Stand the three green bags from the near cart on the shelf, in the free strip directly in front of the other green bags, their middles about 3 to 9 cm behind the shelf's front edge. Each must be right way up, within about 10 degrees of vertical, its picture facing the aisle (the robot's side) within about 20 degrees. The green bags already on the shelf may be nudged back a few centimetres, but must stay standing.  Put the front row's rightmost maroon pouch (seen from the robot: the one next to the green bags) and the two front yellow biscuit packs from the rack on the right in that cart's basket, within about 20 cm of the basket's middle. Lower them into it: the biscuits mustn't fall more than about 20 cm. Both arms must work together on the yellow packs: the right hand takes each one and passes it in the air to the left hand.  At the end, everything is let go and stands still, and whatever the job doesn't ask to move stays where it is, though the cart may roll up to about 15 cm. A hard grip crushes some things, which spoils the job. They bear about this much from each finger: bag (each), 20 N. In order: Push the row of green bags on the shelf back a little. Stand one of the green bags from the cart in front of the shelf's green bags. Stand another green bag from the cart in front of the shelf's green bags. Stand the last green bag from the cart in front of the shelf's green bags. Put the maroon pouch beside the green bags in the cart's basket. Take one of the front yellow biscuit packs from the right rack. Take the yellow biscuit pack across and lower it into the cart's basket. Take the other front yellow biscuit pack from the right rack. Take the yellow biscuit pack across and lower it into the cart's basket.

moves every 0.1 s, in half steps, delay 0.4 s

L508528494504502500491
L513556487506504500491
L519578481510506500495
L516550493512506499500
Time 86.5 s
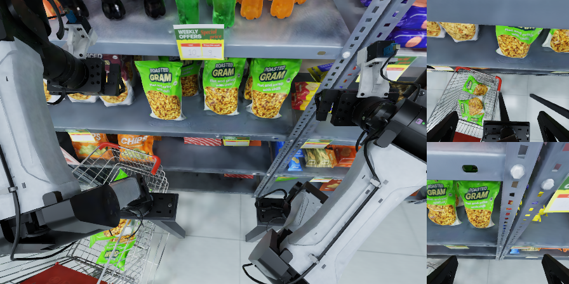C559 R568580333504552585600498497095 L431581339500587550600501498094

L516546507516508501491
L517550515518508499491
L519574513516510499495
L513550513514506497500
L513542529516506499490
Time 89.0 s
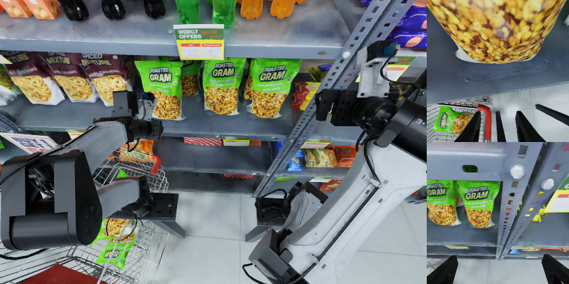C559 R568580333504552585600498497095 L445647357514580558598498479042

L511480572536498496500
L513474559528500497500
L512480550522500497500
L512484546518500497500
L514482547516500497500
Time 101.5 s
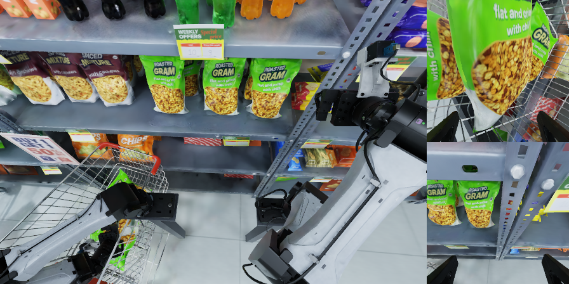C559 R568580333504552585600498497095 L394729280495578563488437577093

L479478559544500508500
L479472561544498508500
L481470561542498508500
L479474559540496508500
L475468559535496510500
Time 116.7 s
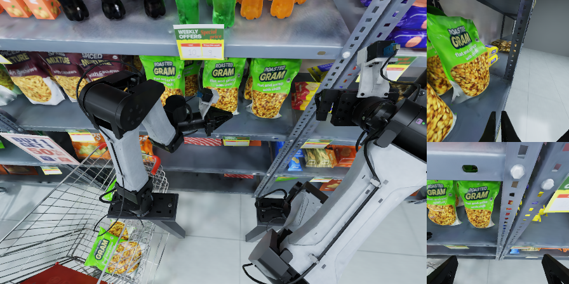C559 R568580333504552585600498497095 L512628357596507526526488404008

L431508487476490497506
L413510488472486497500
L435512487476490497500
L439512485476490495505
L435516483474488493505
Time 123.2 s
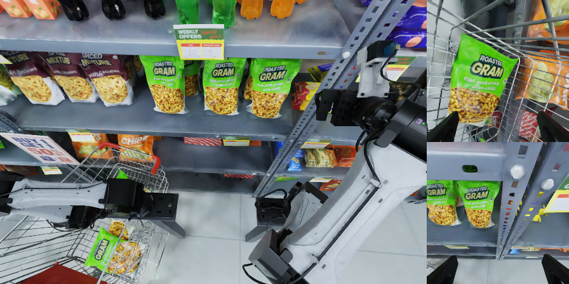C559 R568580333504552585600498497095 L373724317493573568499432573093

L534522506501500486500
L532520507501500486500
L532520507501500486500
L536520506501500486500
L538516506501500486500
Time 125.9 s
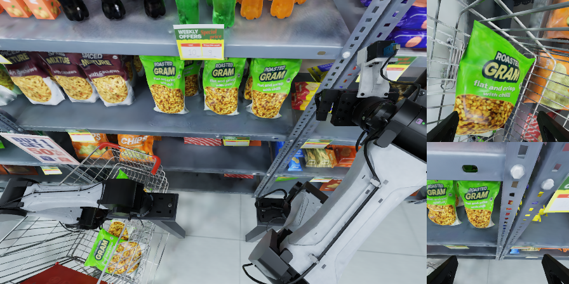C559 R568580333504552585600498497095 L376738318497573569494431573093

L511512516508506502500
L515506527514508503500
L518498537520510503500
L522492539526512503500
L526488537532514503500
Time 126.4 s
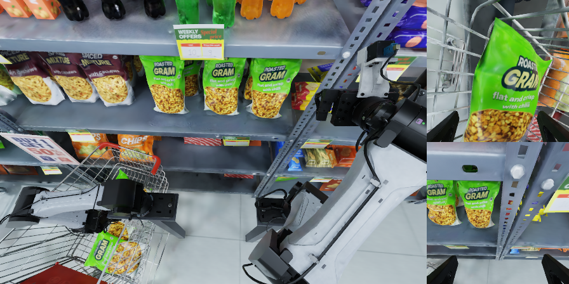C559 R568580333504552585600498497095 L377747317498570571495429570093

L532480535544518500500
L540474534552524498500
L550464552548522496500
L561462561536518492500
L559466555526514493500
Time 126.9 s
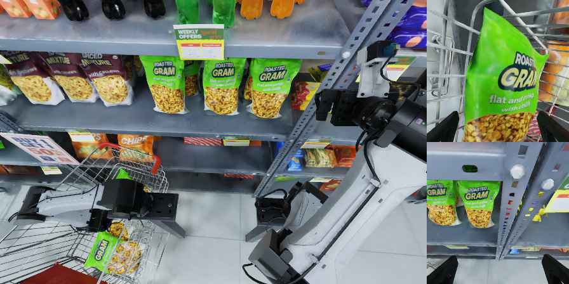C559 R568580333504552585600498497095 L379748322501563578500422563093

L542464554524508493495
L518468545520500497495
L510472536516498497494
L505472524516498495493
L503470514518500493493
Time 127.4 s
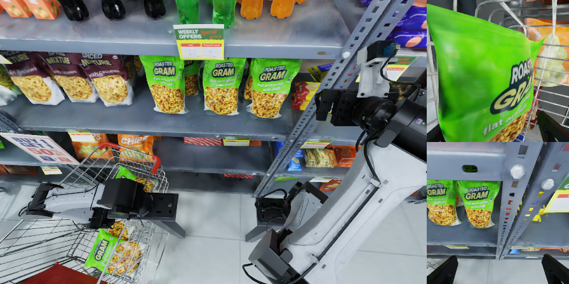C559 R568580333504552585600498497095 L385745329512547587506412547093

L500466506518500493493
L498464498518500493493
L498462494518498493493
L498462490518498493493
L495464488516500495493
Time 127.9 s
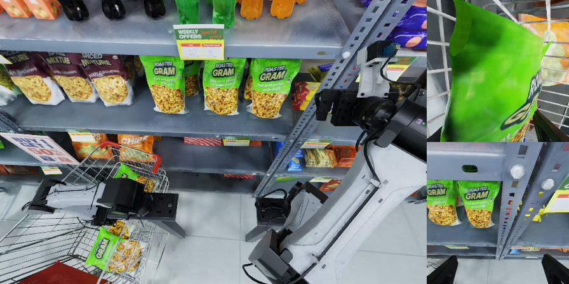C559 R568580333504552585600498497095 L387744333512545589508410544082

L493466486514500497493
L494472490510500498493
L496478494508500500493
L492482498506500500493
L492484500506498500493
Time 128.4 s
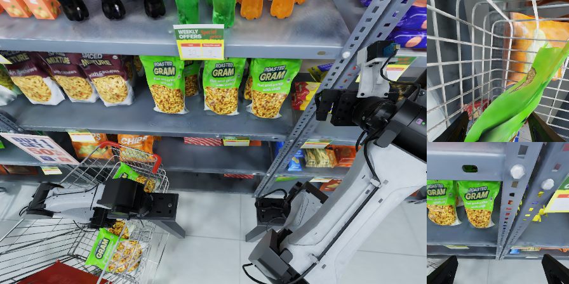C559 R568580333504552585600498497095 L388741331514539591505408538070

L492484500506498500493
L492484500506498500493
L492486500504498500493
L492488500502498500493
L490492500502500500493
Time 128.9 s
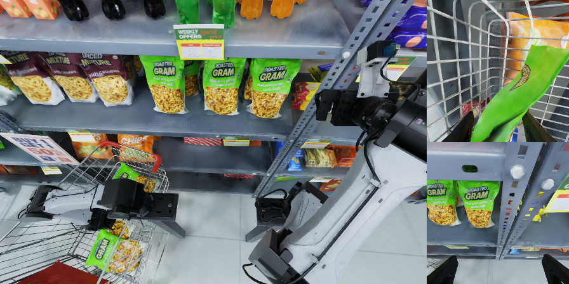C559 R568580333504552585600498497095 L388740330514537592505407536059

L490494500500500500493
L490496498500500502493
L492498498500500502493
L492500498498500504493
L494500498498500504493
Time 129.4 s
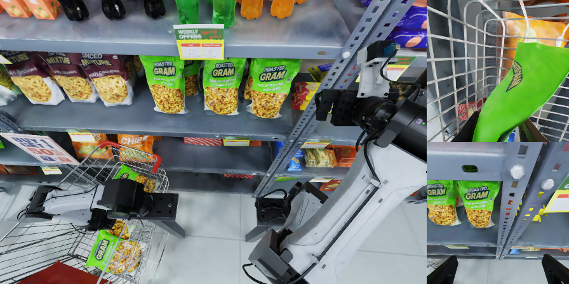C559 R568580333504552585600498497095 L388738330514534593504406534045

L494502498498500504493
L494502498498500502493
L498504498498500502493
L498504500498500502493
L500504500500500500493
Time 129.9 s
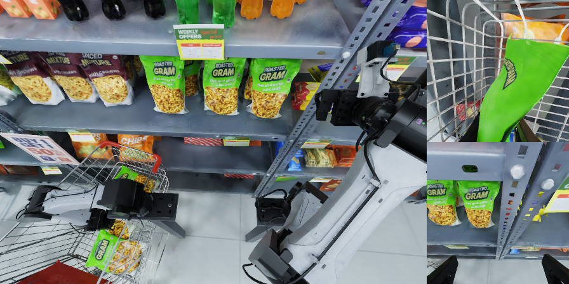C559 R568580333504552585600498497095 L387737330514534593504406534035

L502502500500500498493
L502502500500500498495
L506500500500500496507
L504500500
L506500500
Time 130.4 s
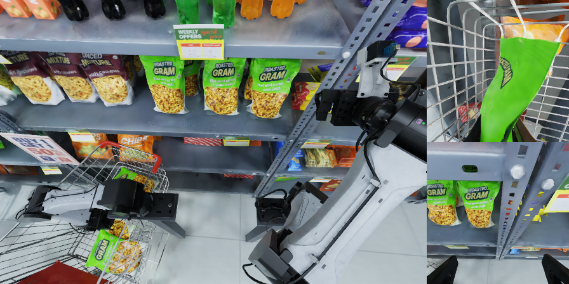C559 R568580333504552585600498497095 L386738330513535593506406534030

L506500500
L506500500
L504500500
L506500500
L506500500
L506500500
L506500500
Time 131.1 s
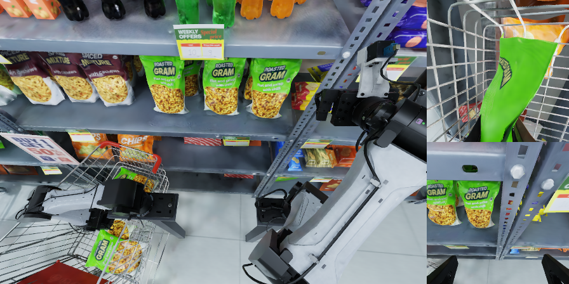C559 R568580333504552585600498497095 L386738330513535593506406534029

L504500502
L504500502
L504500502
L504500502
hold
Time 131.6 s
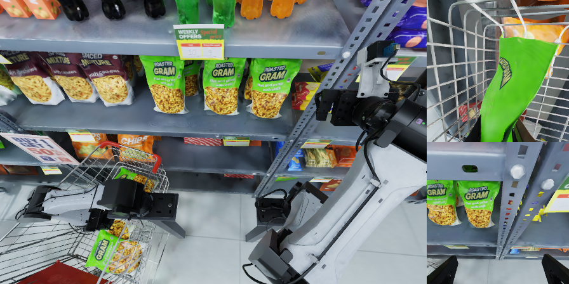C559 R568580333504552585600498497095 L386738330513535593505406535029

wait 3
L502490496
L500478492
L498468490
L492458490
L484442491
L478430491500502506500
L478422491500502506500
L480420491498502506500
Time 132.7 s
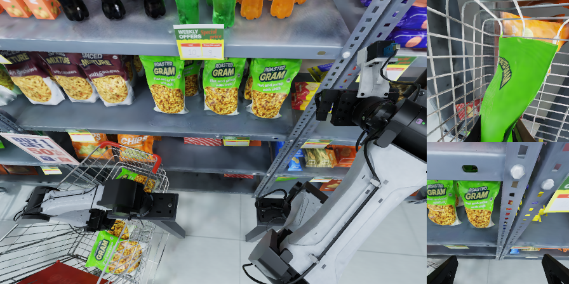C559 R568580333504552585600498497095 L388736329514534593503406534029

L484446493498502506500
L488470495
L490492496
L492498496
L492498496
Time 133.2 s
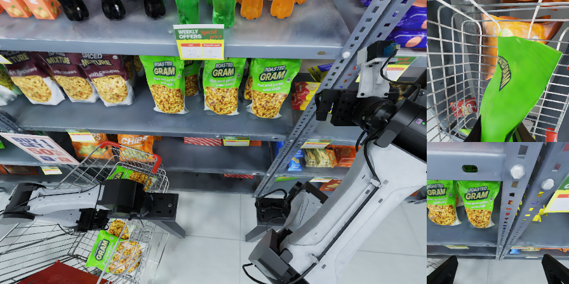C559 R568580333504552585600498497095 L387723328514534593503406534029

L492498496
L492496496
L490496496
L490496498
L492498498
L496498500
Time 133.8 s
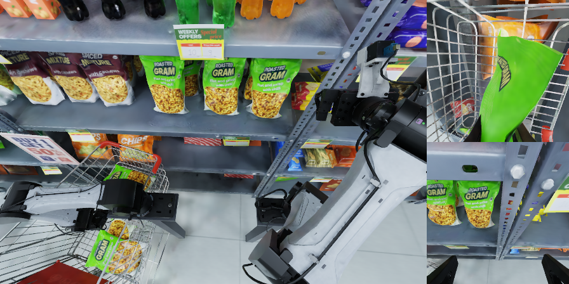C559 R568580333504552585600498497095 L387721328514534593504406534029

hold
hold
hold
L500470498500498498500
L500438496502498498500
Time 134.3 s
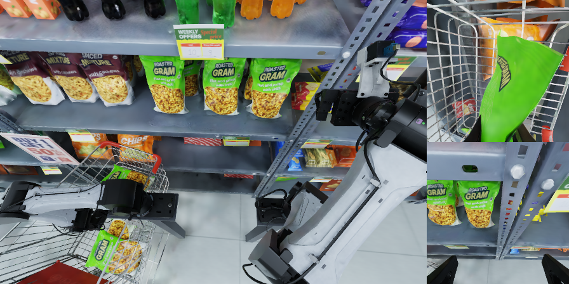C559 R568580333504552585600498497095 L386720327514535593505406534029

L497400480508490496500
L490380466512484495500
L492368458518480493500
L500358462522480491500
L507350476526484493500
L511344485528484495500
L516340499526490497500
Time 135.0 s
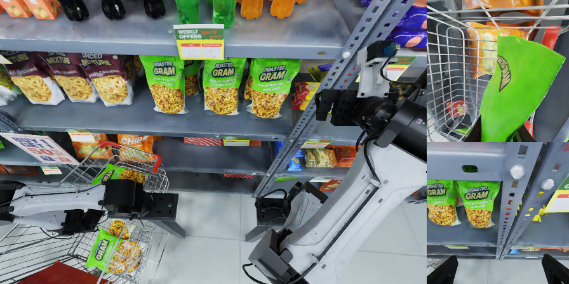C559 R568580333504552585600498497095 L384705323510534594503406533029

L520340507524494499500
L525342519522500503500
L529344529520506507500
L542352544517514511500
L555360556515522513500
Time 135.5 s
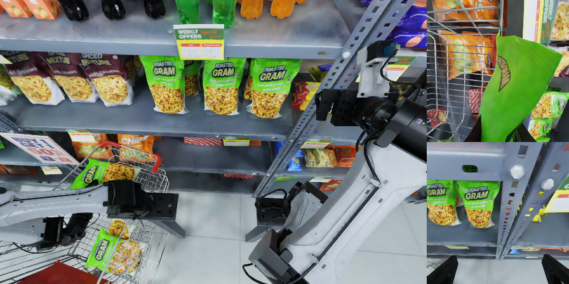C559 R568580333504552585600498497095 L384677317501523597502403523029

L567374563513530515500
L573388565511534518500
L579406561511536518500
L585418556509538518500
L582434544509536516500
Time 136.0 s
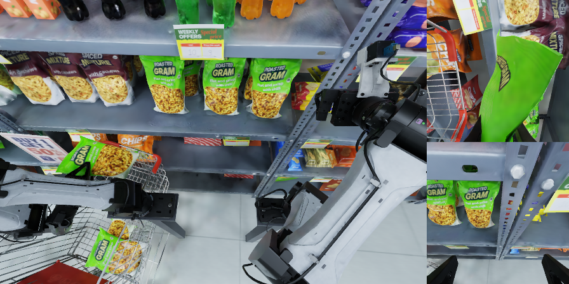C559 R568580333504552585600498497095 L391649324508516598517402514029

L580442538507534514500
L559458525506526510500
L563462521506526510500
L569464519506528510500
L563470517504524508500
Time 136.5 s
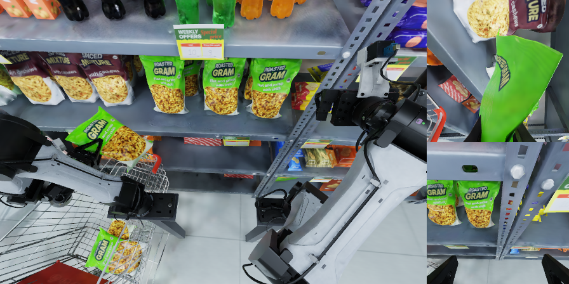C559 R568580333504552585600498497095 L407632335532515594537407502029

L569470513504528510500
L570472509507530512500
L560478505504526508500
L568480501504528510500
L574482499505532514500
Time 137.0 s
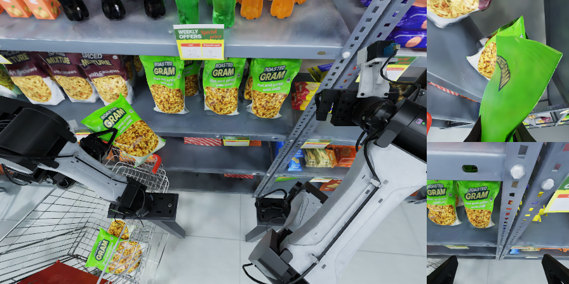C559 R568580333504552585600498497095 L420625340548516586548413490029

L562486497504528510500
L566490493504530510500
L570494491504534510500
L586496488507544516500
L585496486509546518500
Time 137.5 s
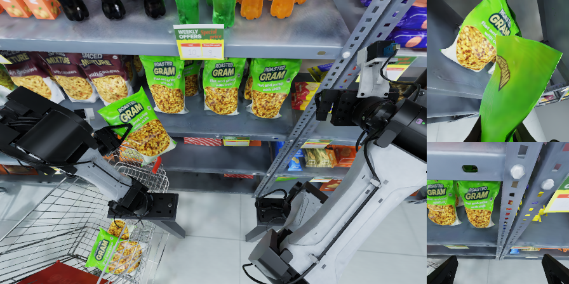C559 R568580333504552585600498497095 L434621341562519576554420476029

L579502486509544514500
L576506489509544512500
L572508493508546510500
L570508497510544510500
L568506499510544506500
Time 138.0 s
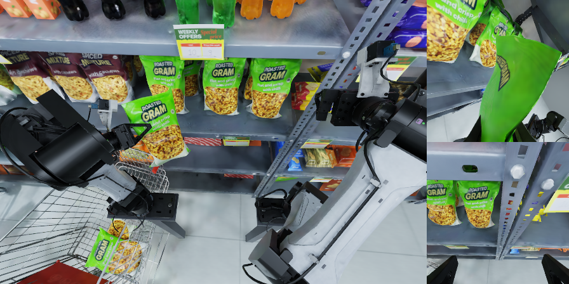C559 R568580333504552585600498497095 L450618338578522559553427456029

L568502503514544505500
L568498507514542499500
L571494513516542497500
L573490517518540493500
L577488521520540491500
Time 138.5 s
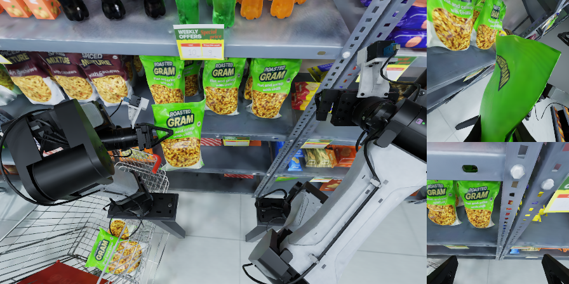C559 R568580333504552585600498497095 L465619334591525532540432439029

L583488526519538487500
L587486530521538485500
L566484535519524485500
L568482543521522483500
L578482545523524481500
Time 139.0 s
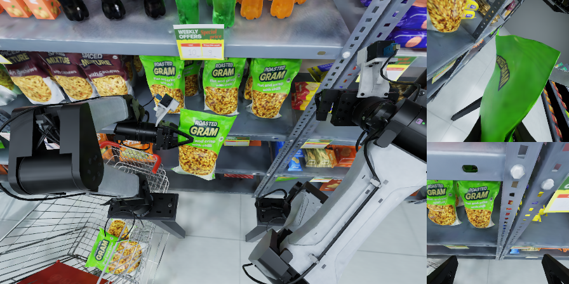C559 R568580333504552585600498497095 L483621328596526497515436425029

L582482542525526479500
L586480548529522477500
L589476556533518475500
L599474562535520472500
L579470557531516475500
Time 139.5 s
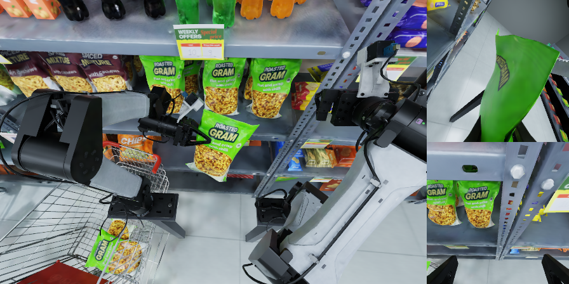C559 R568580333504552585600498497095 L494622329594526479499439421029

L575464567535510472500
L575462571539506470500
L587462576543506468500
L575462565539504470500
L567452575543498468500
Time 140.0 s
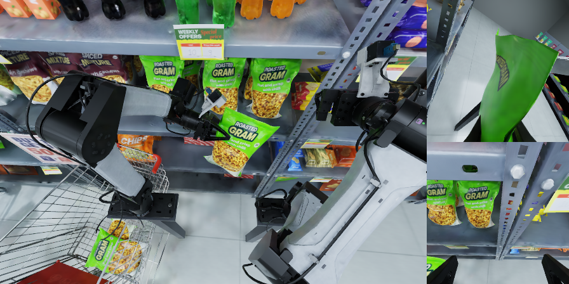C559 R568580333504552585600498497095 L510624333592524468485447417029

L560446581547492468500
L560446585547492468500
L553448574545492470500
L545446566543492470500
L535446559541490472500
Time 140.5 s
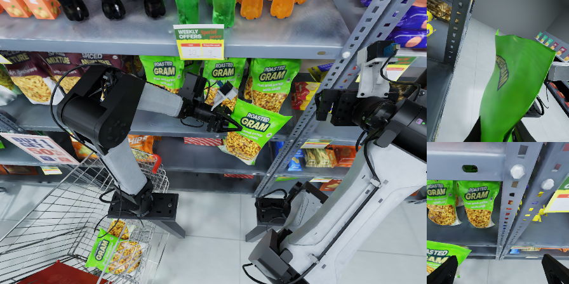C559 R568580333504552585600498497095 L520623342593518469480457412029

L530446555539490474500
L528446553539492474500
L526448549537492476500
L524452547537492476500
L522454545535490478500
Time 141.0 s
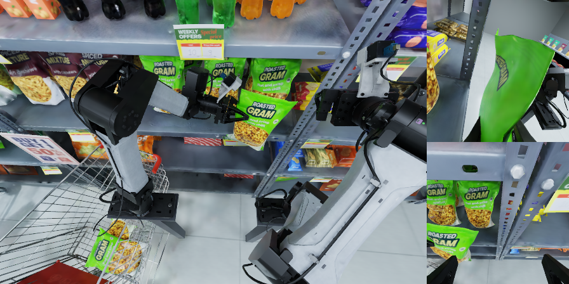C559 R568580333504552585600498497095 L525620350596513476481467408029

L520454545535490478500
L520454543535492478500
L518456537533492480500
L518460533531494483500
L515462529529494483500
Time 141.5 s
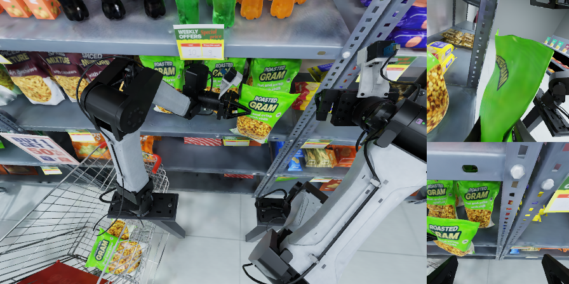C559 R568580333504552585600498497095 L526618354597510478482472406029

L515462527529494483500
L513464527529494485500
L513464527529494485500
L511466524527496485500
L509470516525496487500
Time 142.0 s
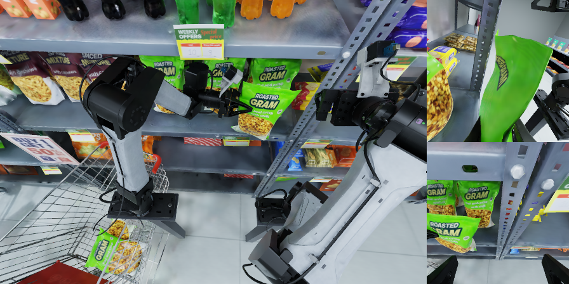C559 R568580333504552585600498497095 L527617356598508480482475405029

L506474508522498489500
L502478504518500491500
L502480502516500491500
L500484502512500493500
L502490500508500496500
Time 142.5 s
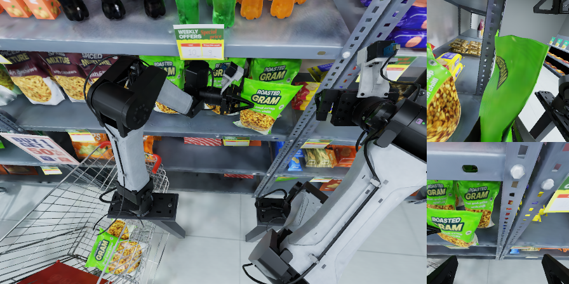C559 R568580333504552585600498497095 L529615359598506483484481403029

hold
hold
hold
hold
hold
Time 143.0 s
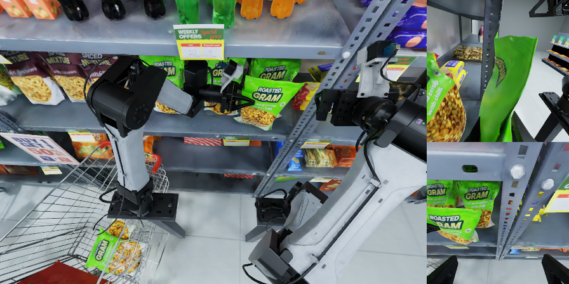C559 R568580333504552585600498497095 L529613359599503483484488402029

hold
hold
hold
L519514519502498494500
L538522534506496490500
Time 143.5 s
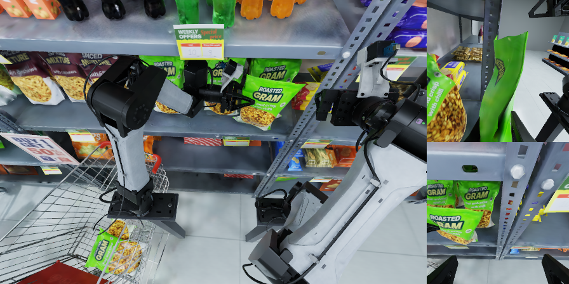C559 R568580333504552585600498497095 L529612359599503483484489402029

L540522536505494488500
L541514528505496488500
L537498524509496486500
L535492526511496487500
L523494517508496490500
L519500511504498494500
L516504509
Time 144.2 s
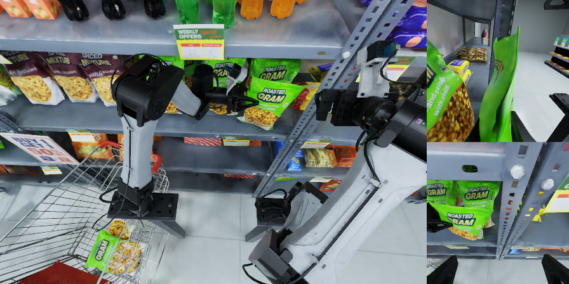C559 R568580333504552585600498497095 L535619365599500485485490402029

L518506509
L516508507
L512504503
L510508502
L508510502
